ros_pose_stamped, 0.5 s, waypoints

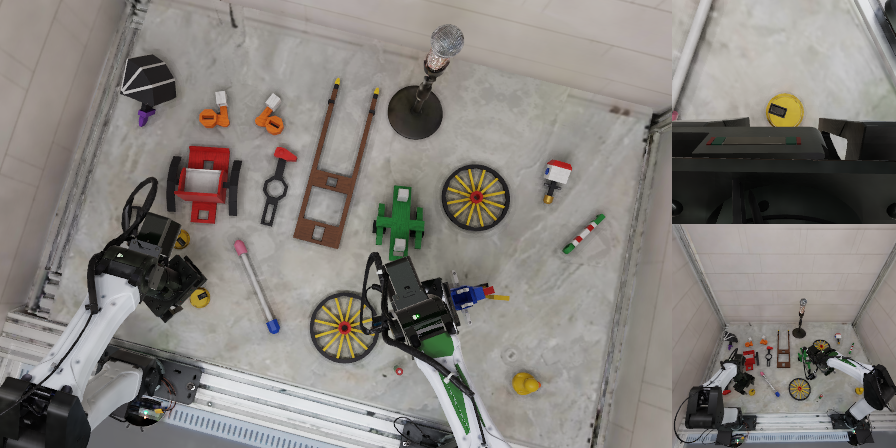R 276 -215 102, 26 -40 -88, -86 -51 -3, 32. L 173 262 56, -12 -24 -96, -87 49 -1, 60. Camera 236 -15 1139, 13 3 -99, 24 -97 0
right_pose: {position: {x: 0.2764, y: -0.2151, z: 0.1022}, orientation: {x: 0.840, y: -0.482, z: 0.222, w: 0.112}}
right_gripper: {position: 0.0317}
left_pose: {position: {x: 0.1727, y: 0.2620, z: 0.0555}, orientation: {x: 0.501, y: -0.855, z: 0.072, w: 0.112}}
left_gripper: {position: 0.0595}

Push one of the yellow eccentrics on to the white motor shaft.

right_pose: {position: {x: 0.2712, y: -0.2227, z: 0.0979}, orientation: {x: 0.837, y: -0.482, z: 0.222, w: 0.129}}
right_gripper: {position: 0.0189}
left_pose: {position: {x: 0.1719, y: 0.2623, z: 0.0558}, orientation: {x: 0.500, y: -0.856, z: 0.072, w: 0.113}}
left_gripper: {position: 0.0597}
